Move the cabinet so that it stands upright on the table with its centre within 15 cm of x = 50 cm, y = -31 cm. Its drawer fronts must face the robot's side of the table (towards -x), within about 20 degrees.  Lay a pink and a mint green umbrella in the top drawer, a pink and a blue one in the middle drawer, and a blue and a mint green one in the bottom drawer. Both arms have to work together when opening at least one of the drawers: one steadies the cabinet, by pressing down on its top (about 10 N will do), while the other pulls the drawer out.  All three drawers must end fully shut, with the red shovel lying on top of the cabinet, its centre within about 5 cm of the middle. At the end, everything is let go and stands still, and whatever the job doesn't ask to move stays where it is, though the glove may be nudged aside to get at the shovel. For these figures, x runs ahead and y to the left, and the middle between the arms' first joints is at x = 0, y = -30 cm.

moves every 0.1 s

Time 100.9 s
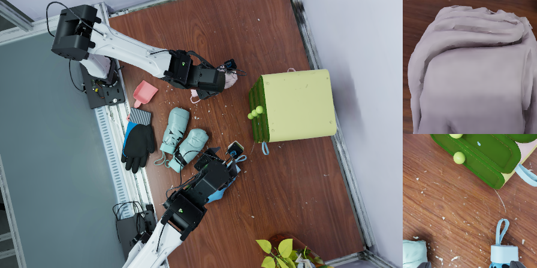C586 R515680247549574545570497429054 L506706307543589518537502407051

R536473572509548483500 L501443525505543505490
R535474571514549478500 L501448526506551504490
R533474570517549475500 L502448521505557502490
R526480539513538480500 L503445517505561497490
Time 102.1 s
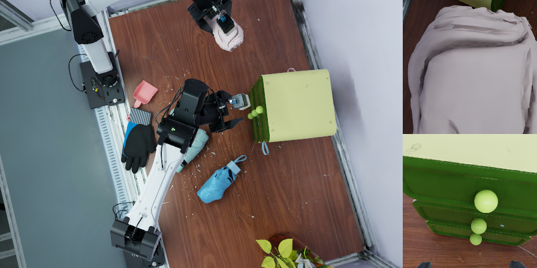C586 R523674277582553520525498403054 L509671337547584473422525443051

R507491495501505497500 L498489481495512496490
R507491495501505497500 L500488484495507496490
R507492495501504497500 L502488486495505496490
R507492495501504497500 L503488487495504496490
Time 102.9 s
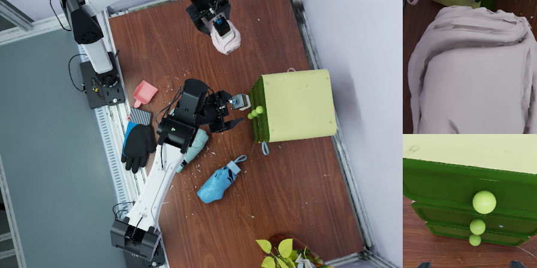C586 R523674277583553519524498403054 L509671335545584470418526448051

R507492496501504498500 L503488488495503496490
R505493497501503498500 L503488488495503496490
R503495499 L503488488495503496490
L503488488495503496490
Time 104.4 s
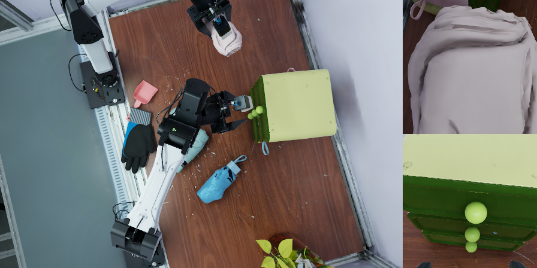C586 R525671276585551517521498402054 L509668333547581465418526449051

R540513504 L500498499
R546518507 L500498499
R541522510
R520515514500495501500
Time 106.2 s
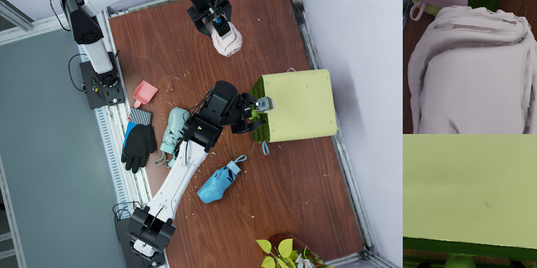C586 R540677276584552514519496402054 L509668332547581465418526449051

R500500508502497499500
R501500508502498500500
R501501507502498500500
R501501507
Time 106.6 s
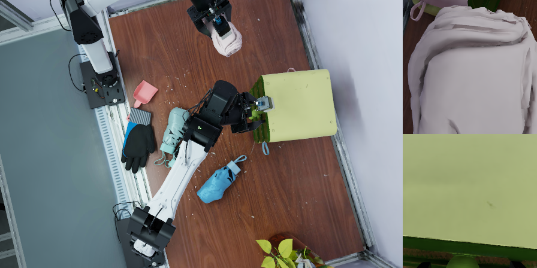C586 R540677276584552515519497402054 L509668332547581465418526449051

R500501506
R500501506
R500501506
R500501506502498500460
R500501506502498500460
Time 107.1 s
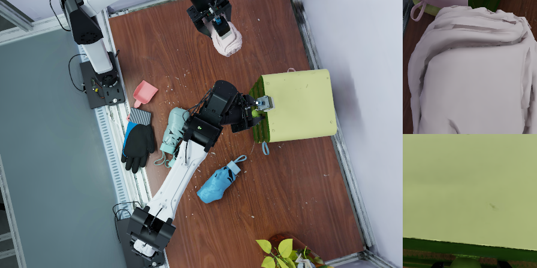C586 R540677277584551516520498402029 L509668332547581465418526449051

R500502504501498500464
R500503502500499500478
R496503502500499500478
R492503502500499500478
R478503499
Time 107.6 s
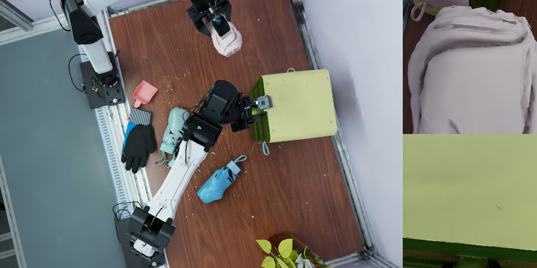C586 R540677277584551517520498402023 L509668332547581465418526449051

R465503495
R447503493
R436502492
R433502491
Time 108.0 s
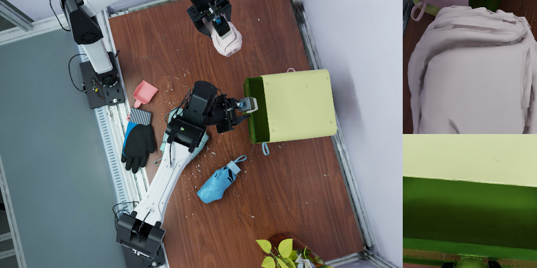C586 R527677276586549516519498402023 L509668332547581465418526449051

R431502490
R432502489
R432502489
R442501489
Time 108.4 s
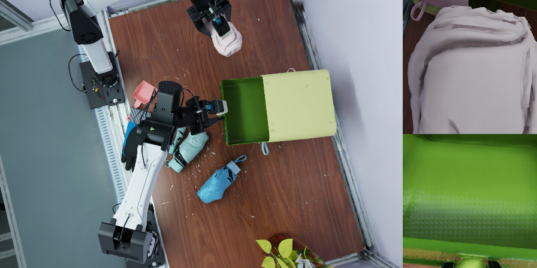C586 R508677274586549516519498402023 L509668332547581465418526449051

R451501490499498502490
R468501491499498502490
R480501493499498503490
R487501494499498503490
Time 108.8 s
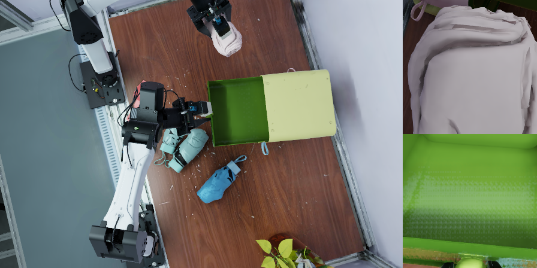C586 R501677273586548516519498402023 L509668332547581465418526449051

R489500494499498503490
R489501494499498503490
R490500494499498503490
R490500494499498503490
R490500494499498503490
R490501494499498503490
R490500494499498503490
R490500494499498503490
R490501494499498503490
R490500494499498503490
R490501494499498503490
R490501494499498503490
R490501494499498503490
R490500494499498503490
R490501494499498503490
R491501494499498503490
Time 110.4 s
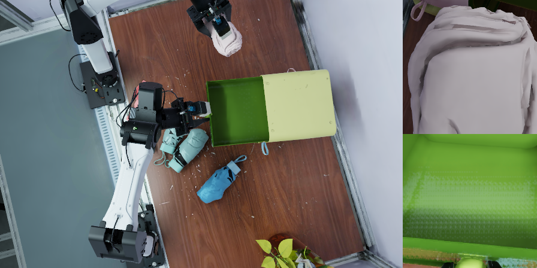C586 R500677273586549516519498402023 L509668332547581465418526449051

R493501495499498502490
R493501495499498502490
R493500495499498502490
R494501495499498502490
R494500495499498502490
R494500495499498502490
R494500495499498502490
R494500495499498502490
R490498494499498502540 L506487479498504499490
R485495494499498502540 L511474458495509498490
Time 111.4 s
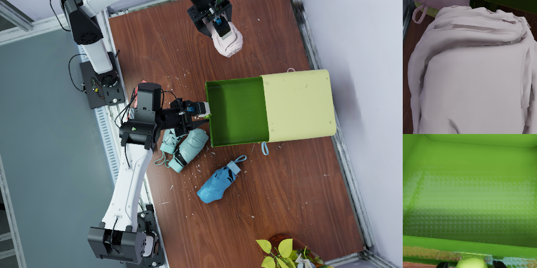C586 R498677273585549517520499402044 L511665330549580464418528451051

R472494488496494505540 L515470438496514499490
R464492481494492506528 L515478430496516502490
R461500472489481512522 L513496429498515507490
R460513465483472517510 L512506431500514510490
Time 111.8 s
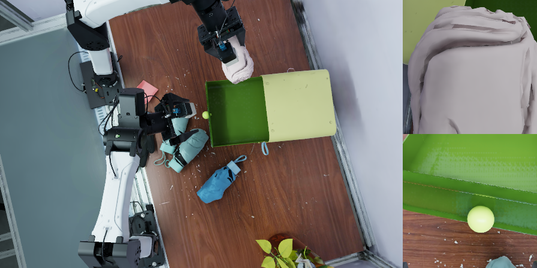C586 R487676270578557525533497406086 L517652306547576454412535468051

R464525462479464519500 L512512433503513509490
R465528469479458520500 L513514435506512507490
R465532473481453519500 L513528440506511509490
R465532474483451519500 L515540444504510511490
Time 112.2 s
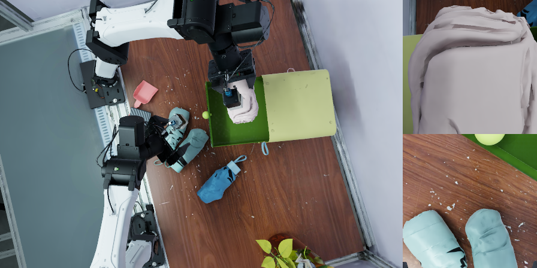C586 R477684259553576537567490426087 L521651280537576447407534485051

R462532475487448518500 L512541469504505511490
R460530475490446517500 L508534491504501510490
R469521484495459512500 L503521505504498507490
R478510494498473508500 L503511510504497503490
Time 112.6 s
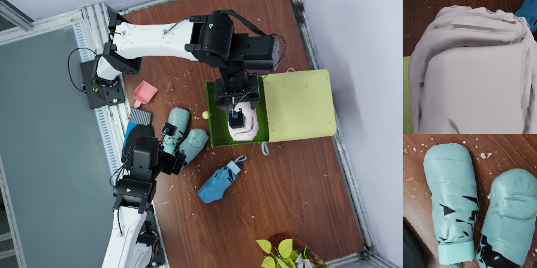C586 R469693250522587544592497461087 L523658272529579445405529491051

R487502502501485504500 L502512509503497503490
R493500502501492502500 L502513509503497504490
R497500500501495501500 L503513509503497503490
R498501498 L503509509503498502490
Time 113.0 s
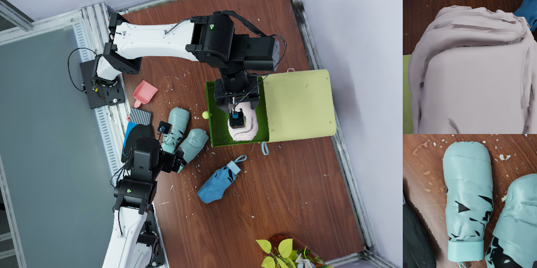C586 R466693251516587546595499469087 L523659272528579446404527491051

R499501498 L503509509503498502490
R500501497 L503509509503498502490
R500501497 L503509509503498502490
R500501497 L503509509503498502490
R501501497 L502508508503498502490
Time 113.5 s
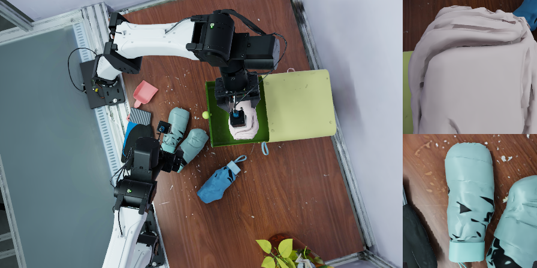C586 R466693252516587547595499470087 L523659273528580447404527490051

R501501497 L502508505503499502490
R501501497 L501507502
R501501497 L501507501
R501501497 L501508500
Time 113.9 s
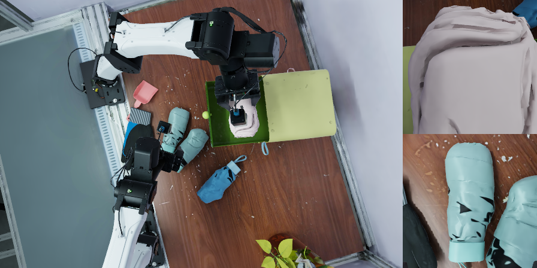C586 R466693252515587547595499470087 L523658274529580448404528489051

R500501497 L501509500
R500501497 L501508500
L501508500
L501508500
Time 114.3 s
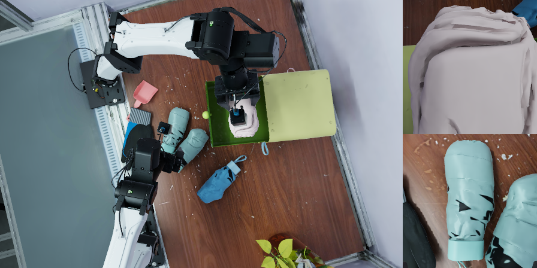C586 R466693251515587547596499470087 L523659275529580448404527489051

L502508500
L502508500
L502508500
L502508500
L502508500
L501508500
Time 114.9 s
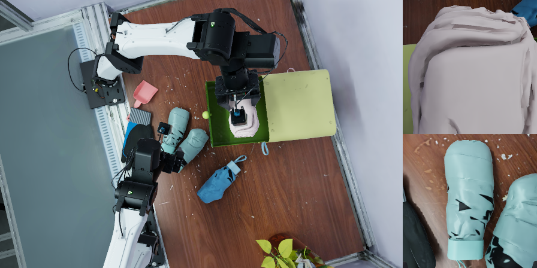C586 R466693251515587547596499470087 L523659275528581448404527489051

L501506500
L501505500
L501505500
R501519511500501500495 L506518499502500500490
R503538522500502500495 L512531499504499499490
R504553529 L516540499505499498490
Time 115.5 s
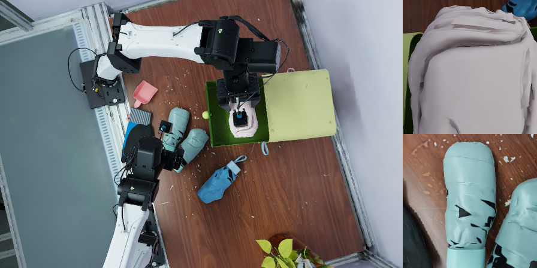C586 R467699253515587546596499470082 L524669275524584450403521489051

R505558532 L521532499505499492490
R506546531502503500500 L521516499503499489490
R507536531504503499500 L519507498501500488490
R507532529504502499500 L516503497500500489490
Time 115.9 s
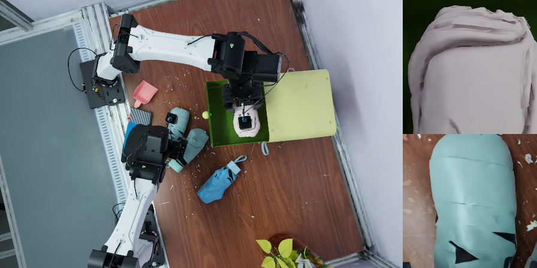C586 R468715261515588544595499470082 L529681276525585454403522488051

R507534526503502499500 L513506497499501491490
R505525518 L509500497500501493490
R503514512 L506496497500501494490
R502504507 L502497498500501496490
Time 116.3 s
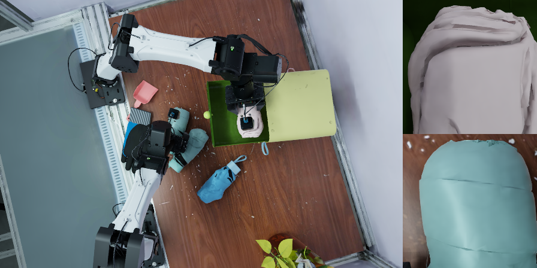C586 R469721265515587546595500470082 L532683276529584454404527488051

R502504504 L501497498500501497490
R501505502 L500497499
R501506501 L499497498
R501506500 L499497498
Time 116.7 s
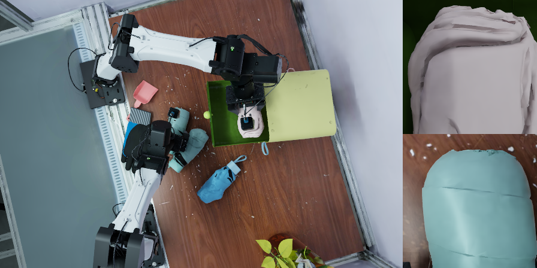C586 R469721266515587548595500470082 L532683276530583454405527488051

R501506500 L499497498
R501506500 L499497498
R501507500 L499497498
R501506500 L498497499
R501506500 L498497499
